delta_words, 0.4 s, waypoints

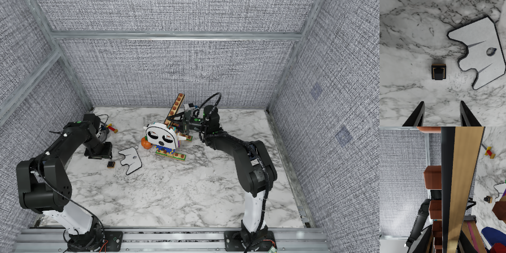R -80 618 549, -98 -1 18, -1 100 0, 27. L -387 769 452, 3 99 11, 100 -3 0, 44. Camera 869, 0 77 64, 100 -1 0

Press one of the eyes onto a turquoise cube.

R down 2 near 2 tipaway 0 close 27 L left 6 down 18 away 7 tipnear 6 tipleft 2 open 1
